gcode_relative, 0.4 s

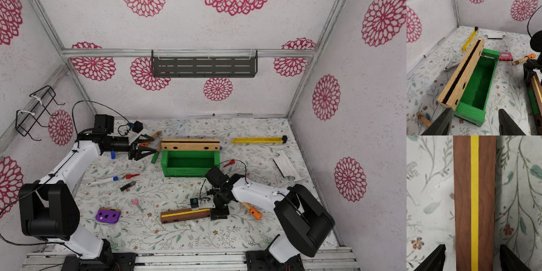R 183 -81 35, -4 34 -94, 99 13 1, 65. L 373 151 236, 26 -87 -42, -96 -28 -1, 57. Camera -117 -51 881, 64 0 -77, -1 -100 -1

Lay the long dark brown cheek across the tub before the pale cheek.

T1 G91 G1 X0.3 Y0.1 Z0.3 A0.0 B0.0 C0.0 S66.1
T2 G91 G1 X0.0 Y0.0 Z0.0 A0.0 B0.0 C0.0 S57.7
